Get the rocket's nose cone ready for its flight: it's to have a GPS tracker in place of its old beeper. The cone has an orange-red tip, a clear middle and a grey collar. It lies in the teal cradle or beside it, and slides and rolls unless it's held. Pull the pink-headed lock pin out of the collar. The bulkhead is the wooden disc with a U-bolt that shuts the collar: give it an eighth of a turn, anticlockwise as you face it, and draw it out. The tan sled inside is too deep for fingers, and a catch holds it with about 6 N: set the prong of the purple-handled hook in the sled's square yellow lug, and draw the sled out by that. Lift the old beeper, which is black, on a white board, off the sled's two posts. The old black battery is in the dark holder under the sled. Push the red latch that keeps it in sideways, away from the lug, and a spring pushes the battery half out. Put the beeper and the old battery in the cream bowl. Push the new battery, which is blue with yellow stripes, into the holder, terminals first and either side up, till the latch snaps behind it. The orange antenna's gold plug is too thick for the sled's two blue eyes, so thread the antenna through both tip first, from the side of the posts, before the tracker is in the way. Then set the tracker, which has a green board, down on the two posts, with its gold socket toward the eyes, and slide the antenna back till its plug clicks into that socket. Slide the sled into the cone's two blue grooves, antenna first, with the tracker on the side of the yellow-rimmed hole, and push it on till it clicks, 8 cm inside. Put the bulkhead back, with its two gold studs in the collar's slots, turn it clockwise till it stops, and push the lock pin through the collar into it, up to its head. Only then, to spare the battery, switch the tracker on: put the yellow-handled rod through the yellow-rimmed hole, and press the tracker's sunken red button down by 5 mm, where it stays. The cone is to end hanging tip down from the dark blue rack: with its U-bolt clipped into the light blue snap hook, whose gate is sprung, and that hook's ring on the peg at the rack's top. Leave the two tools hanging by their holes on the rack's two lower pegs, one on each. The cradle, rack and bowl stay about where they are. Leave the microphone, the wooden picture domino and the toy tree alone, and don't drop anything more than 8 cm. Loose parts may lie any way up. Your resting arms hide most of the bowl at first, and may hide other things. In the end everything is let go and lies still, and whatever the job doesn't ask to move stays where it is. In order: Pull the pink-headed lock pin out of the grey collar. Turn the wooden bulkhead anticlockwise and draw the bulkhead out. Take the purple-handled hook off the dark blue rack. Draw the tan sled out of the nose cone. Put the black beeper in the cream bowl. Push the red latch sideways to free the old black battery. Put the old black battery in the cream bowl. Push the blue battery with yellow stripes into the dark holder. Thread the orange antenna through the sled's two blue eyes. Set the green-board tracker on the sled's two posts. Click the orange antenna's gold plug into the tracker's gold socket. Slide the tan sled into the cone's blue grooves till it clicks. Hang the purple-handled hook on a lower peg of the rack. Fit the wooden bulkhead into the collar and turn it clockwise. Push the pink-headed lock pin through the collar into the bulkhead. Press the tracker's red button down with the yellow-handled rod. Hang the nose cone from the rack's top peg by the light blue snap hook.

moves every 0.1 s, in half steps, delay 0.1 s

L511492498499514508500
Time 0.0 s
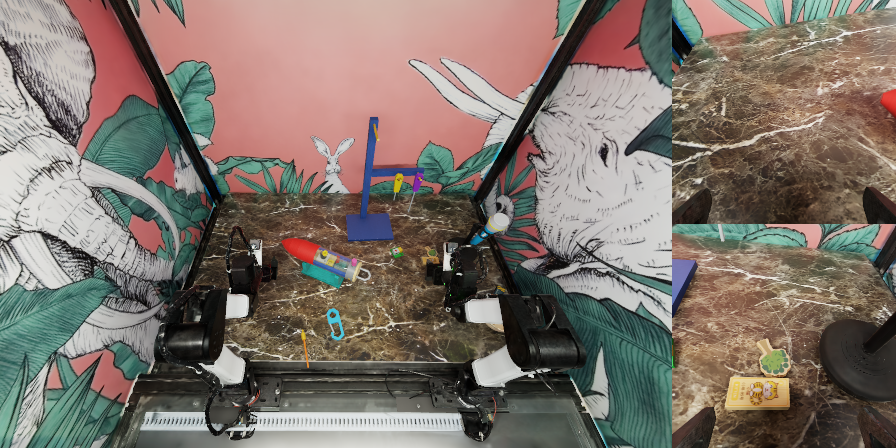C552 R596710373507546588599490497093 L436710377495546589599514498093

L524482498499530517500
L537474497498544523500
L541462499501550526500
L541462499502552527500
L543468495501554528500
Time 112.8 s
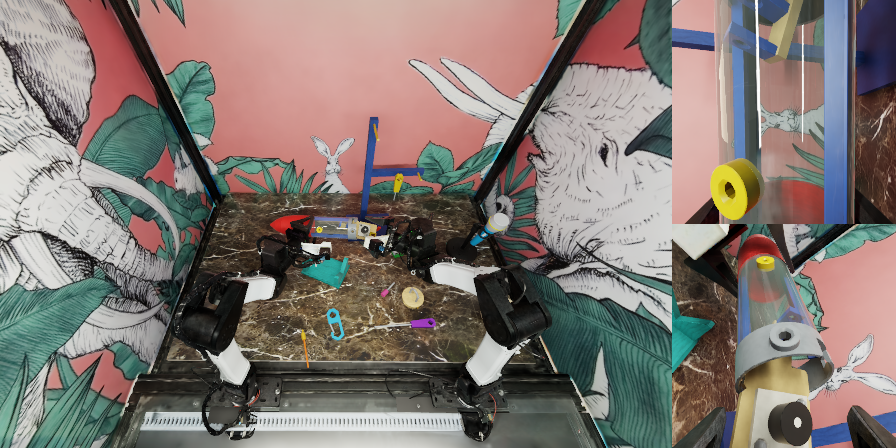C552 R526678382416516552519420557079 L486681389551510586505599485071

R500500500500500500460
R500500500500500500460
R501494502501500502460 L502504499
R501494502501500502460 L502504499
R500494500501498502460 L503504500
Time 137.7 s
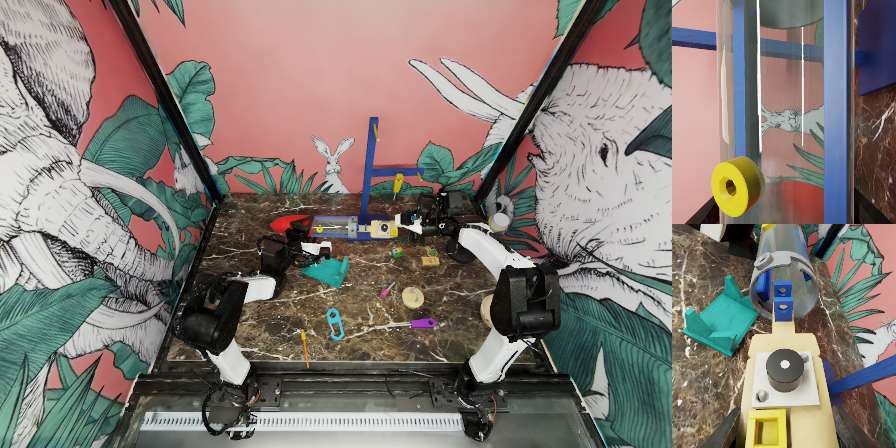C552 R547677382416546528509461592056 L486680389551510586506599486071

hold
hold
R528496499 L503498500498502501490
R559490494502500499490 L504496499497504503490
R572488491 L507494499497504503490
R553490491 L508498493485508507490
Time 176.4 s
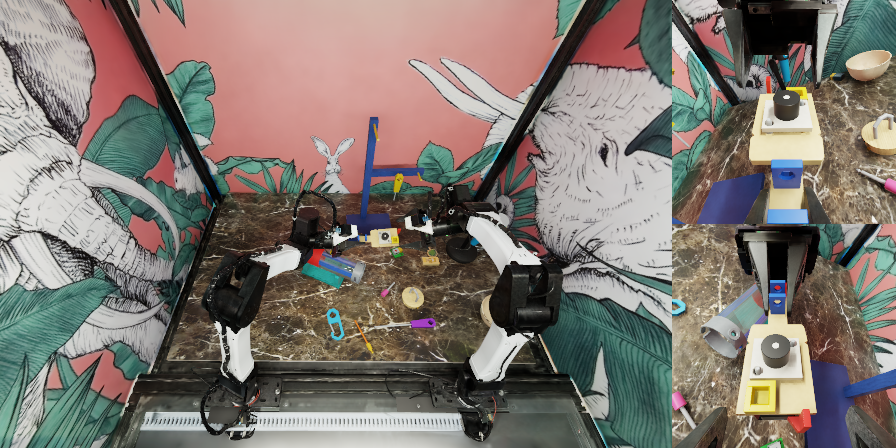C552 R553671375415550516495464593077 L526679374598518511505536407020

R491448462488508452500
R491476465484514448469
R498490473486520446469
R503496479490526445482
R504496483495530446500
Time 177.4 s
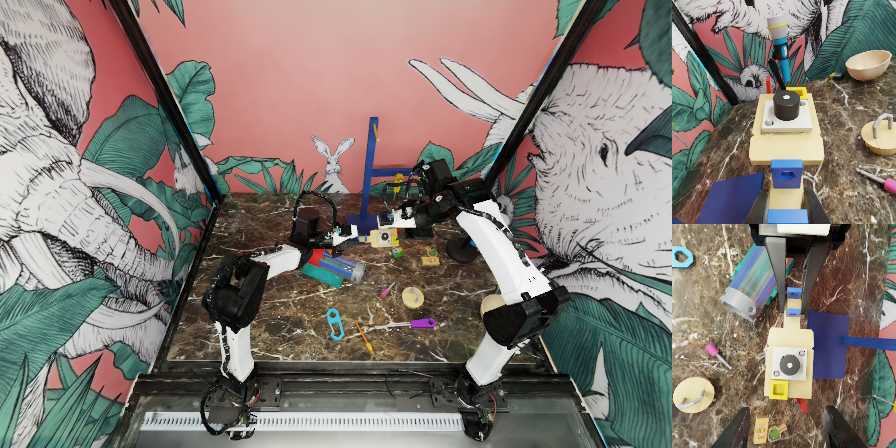C552 R546658366459587527489466593047 L526680374598518511505535407020

R501528531506516489500
R495524528505510496500
R488518523506504500500
R487520522
R486520520501502502500
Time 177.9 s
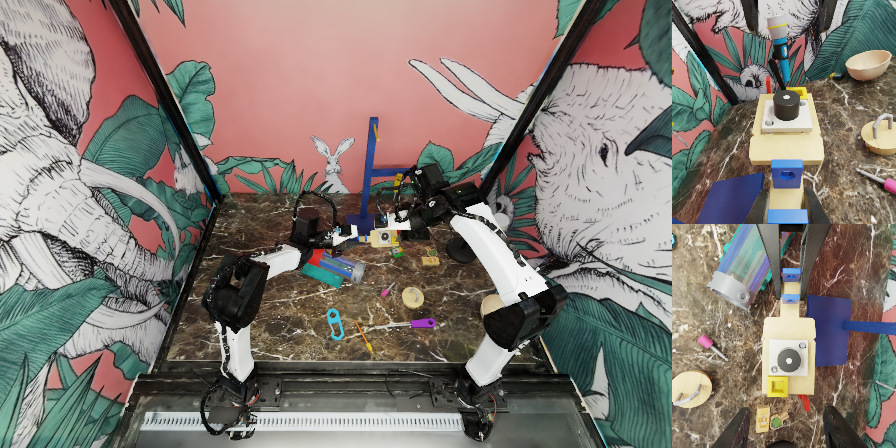C552 R547662368466589530493466594047 L526680374598518511505535407020

R483516520
R484514519
R486514517
R489514518
R490510516
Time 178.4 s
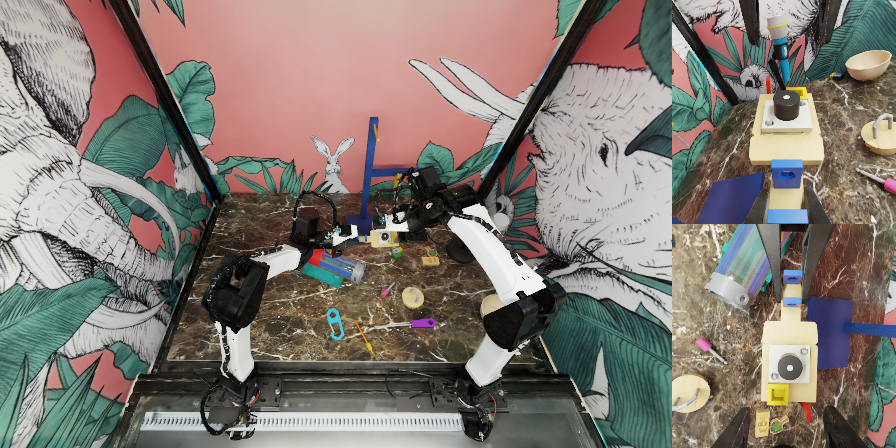C552 R546664368466589530493465594047 L526680374598518511505535407020

R490510516
R492510515
R495512512
R497512508
R498508504
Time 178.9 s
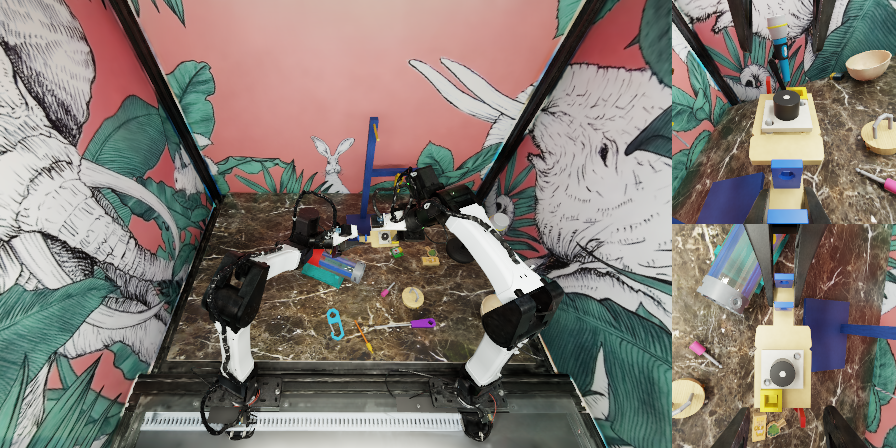C552 R545664370465588531494464593047 L526680374598518511505535407020

hold
hold
hold
R489512499500498506500
R480522499500496513500
R477520498500496513500
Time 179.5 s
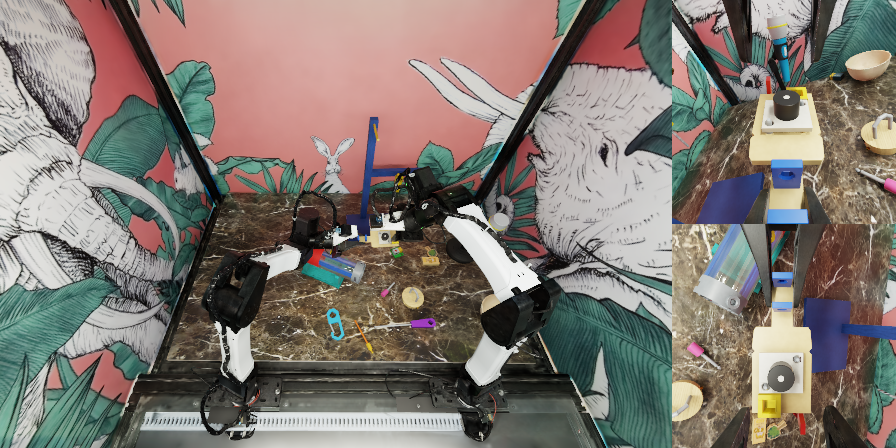C552 R544667371466589531494465594047 L526680374598518511504535407020

R479506503503496513500
R480488507508496512500
R482492507505498509500
R487498503502498506500
R487500503502498506500
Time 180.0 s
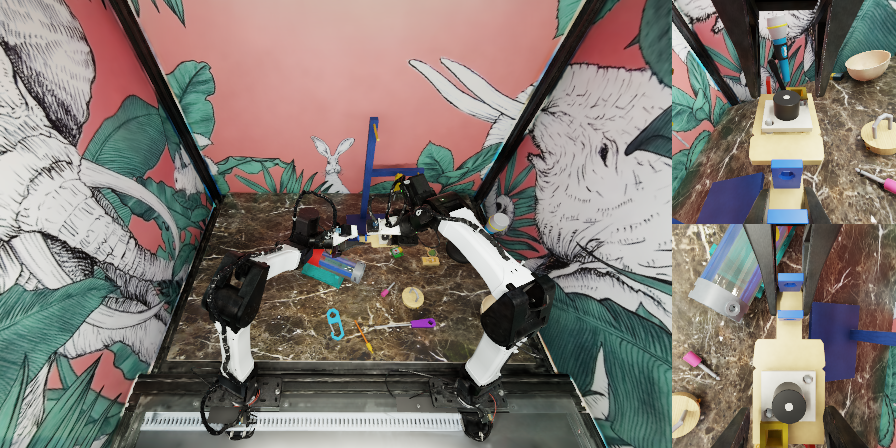C552 R542672372464588530494466594047 L526680374598518511504535407020

R487506503
R489508502
R490506504
R493504504501500502500
R494500502
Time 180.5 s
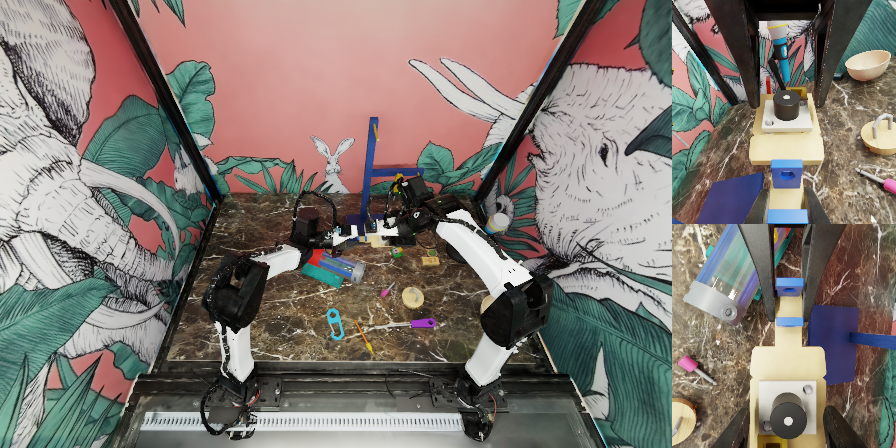C552 R541674372463588531494465593047 L526680374598518511504535407020

R496500501
hold
hold
hold
R500500500500500500460
R500500500500500500460
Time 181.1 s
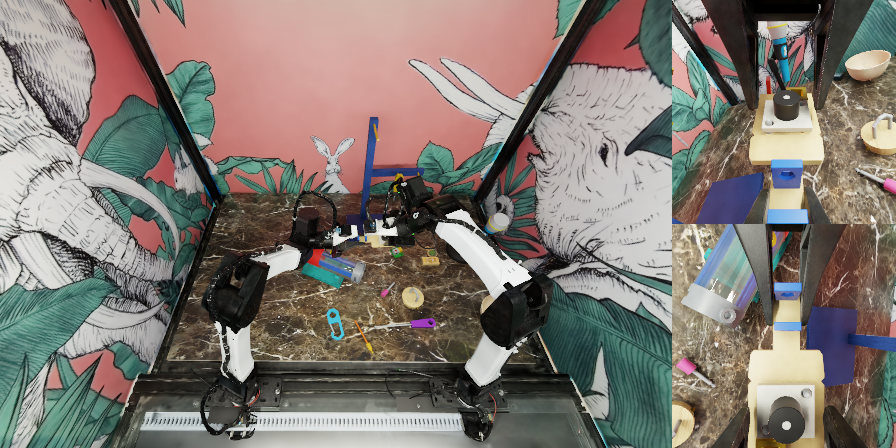C552 R541674372463587531495464593037 L526680374598518511504535407020

R500500500500500500474
R500500500500500500481
R500500500500500500481
R500500500500500500481
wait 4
R504478489
R506454479
R524432466500506500490
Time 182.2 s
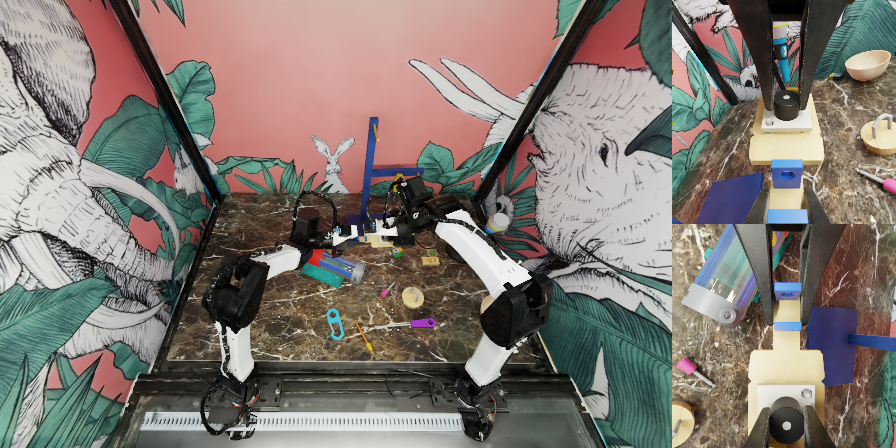C552 R541674372463588531494465593020 L526680374598518511504535406020

R544412456500512500490
R567436455500528503490
R581460459501540507490
R594486459498550510490
R592502463495552510490
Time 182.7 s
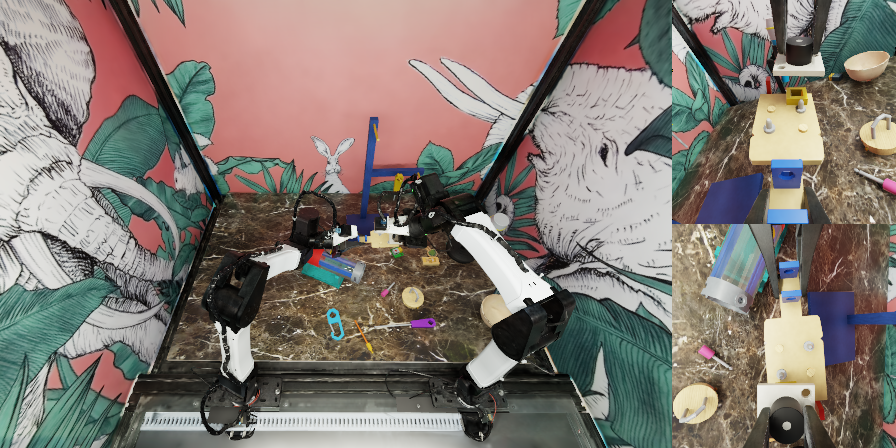C552 R549666366466588533507467594020 L526680374598518511504535406020

R585506469496554511490
R581506472499554511490
R555496481504538510490
R557496483505538509490
R561500482505540509490
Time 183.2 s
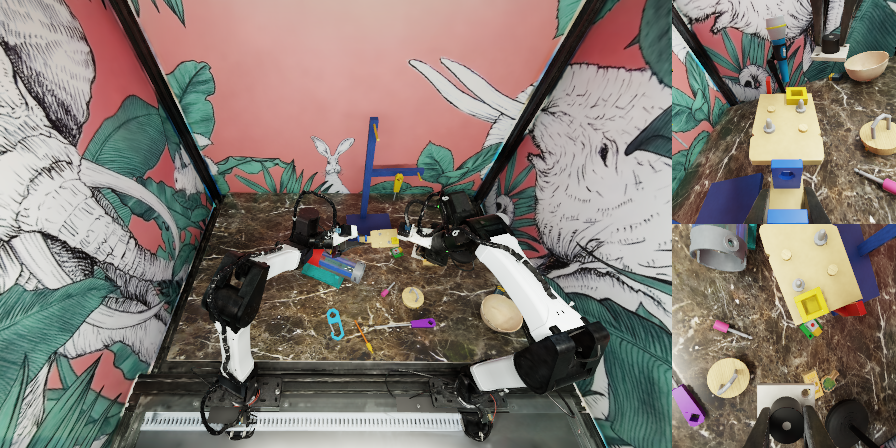C552 R564672358473589537536474590020 L526680374598518511504535406020

R552500484504534507490
R558500482504536507490
R561504479505540509490
R552504481504534507490
R558504479502536509490
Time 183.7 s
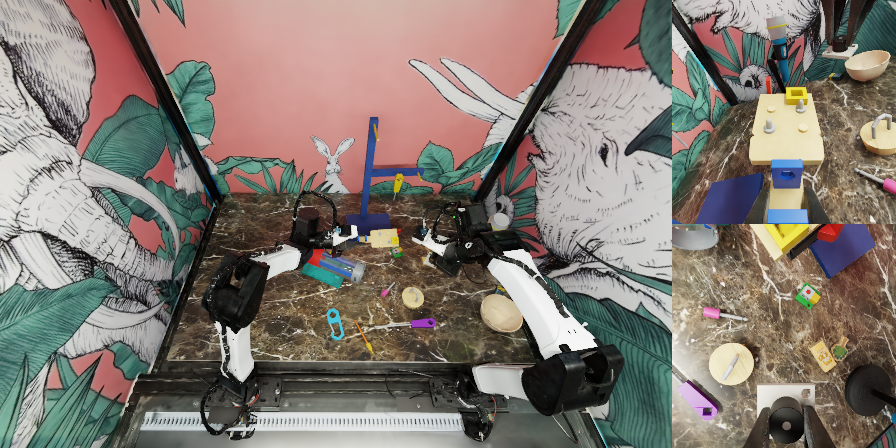C552 R576677353479589540557478579020 L526680374598518511504535406020

R561506479502538509490
R551508480502532506490
R556510476501534507490
R558510476502536509490
R550506481502530506490
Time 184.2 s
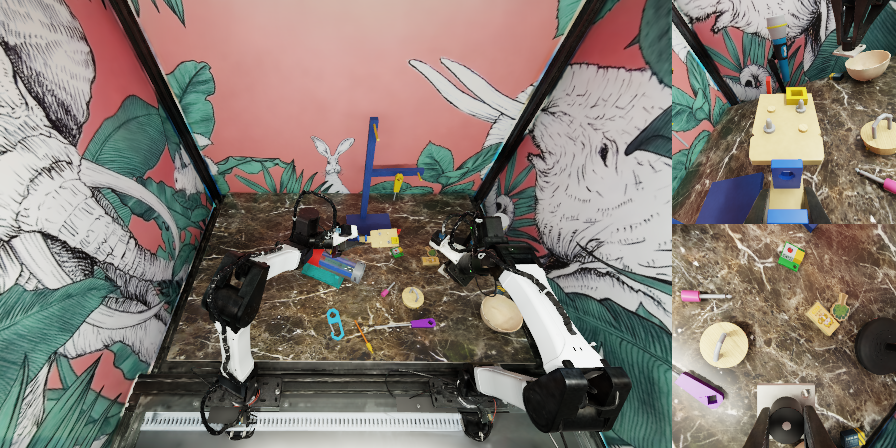C552 R587681349485590541574483565020 L526680374598518511504535407020

R551510477502534509490
R551512477504536510490
R545510479502530509490
R548510479502532509490
R551512480504534510490
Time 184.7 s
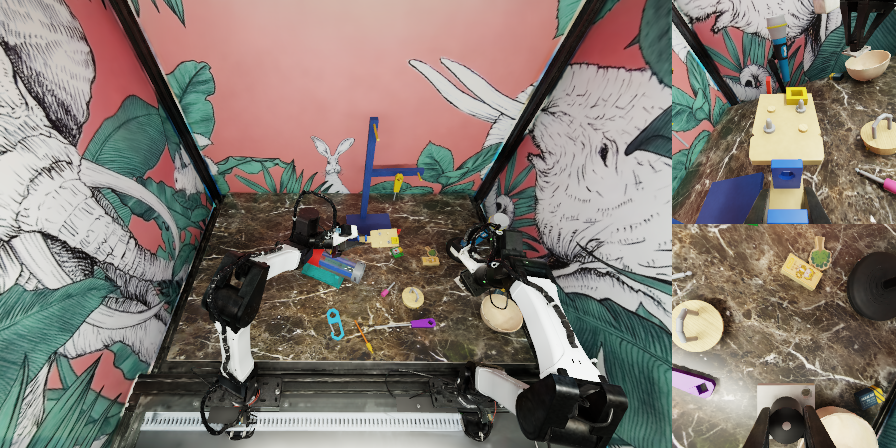C552 R599687343492591540588488545020 L526680374598518511504535407020

R540510482504526510490
R545512479502530509490
R550512481505530509490
R541510483504526507490
R548516479501530507490
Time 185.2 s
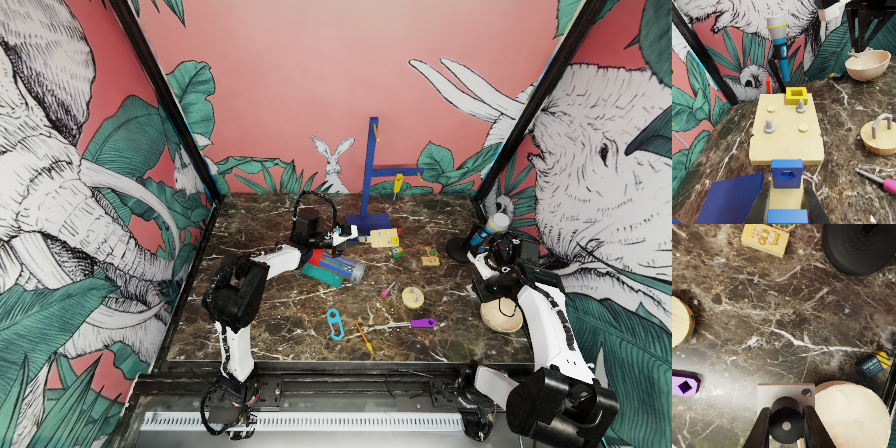C552 R609693338497592538597493525020 L526680374598518511504535407020

R550518481501530507490
R547520484501528507490
R553524478499532508490
R557524480501534507490
R548518482501528504490
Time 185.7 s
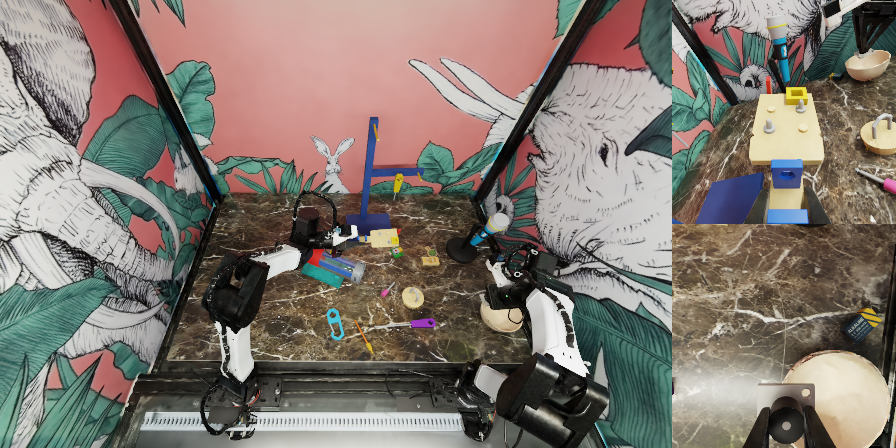C552 R620698333501594535600497504020 L526680374598518511504535407020

R548526482501528504490
R551534482500528503490
R542528485500524503490
R529536494501516502490
R515536503505506496490
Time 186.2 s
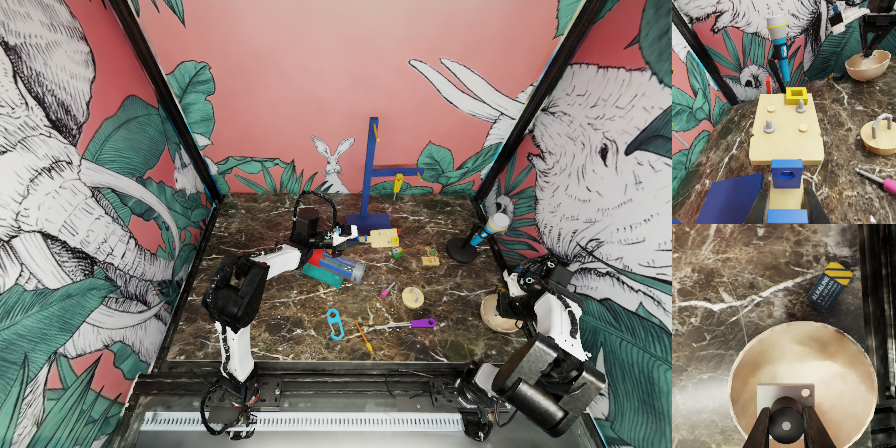C552 R629706328504595531599501484020 L526680374598518511504535407020

R511542504505504496490
R511536504505502496490
R515518508506502495490
R515512508506502495490
R511510506505500496490
